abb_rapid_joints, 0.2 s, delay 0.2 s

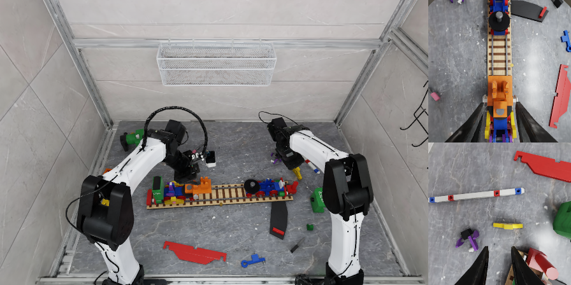R joints 17 122 96 -56 29 80, 444 -260 91, 25 -43 -87, -91 -42 -6, 34. L joints -17 102 83 -60 28 66, 334 118 153, 3 -50 -86, -100 -6 0, 46. Camera -120 65 888, 64 -1 -77, 0 -100 1
T_ROB_R: MoveAbsJ [16.6,121.5,96.0,-56.2,28.9,80.0], vmax, fine, tool0;
T_ROB_R: g_MoveTo 33.6;
T_ROB_L: MoveAbsJ [-17.4,102.0,83.3,-59.6,27.5,66.0], vmax, fine, tool0;
T_ROB_L: g_MoveTo 46.3;

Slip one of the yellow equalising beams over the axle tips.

T_ROB_R: MoveAbsJ [16.0,123.1,96.1,-58.8,30.3,82.1], vmax, fine, tool0;
T_ROB_R: g_MoveTo 34.2;
T_ROB_L: g_MoveTo 46.2;
